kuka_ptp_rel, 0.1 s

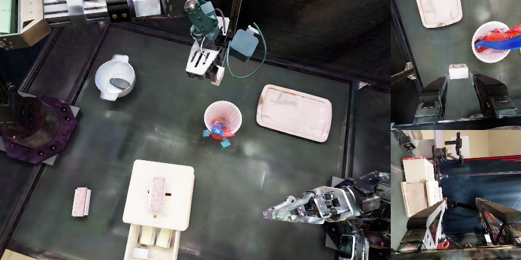R joints -19 -35 77 -62 -61 -50, -73 -185 225, -50 87 -1, 0 1 100, 58. L joints 28 21 -16 -8 68 41, 235 -2 172, 1 -34 -94, -99 15 -7, 36. Camera -116 -45 723, 32 9 -94, 27 -96 0

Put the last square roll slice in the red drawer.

R: GRIP(57.7)
L: PTP_REL {A1 -1.57, A2 -3.79, A3 2.99, A4 -0.29, A5 0.55, A6 2.48}
L: GRIP(25.1)
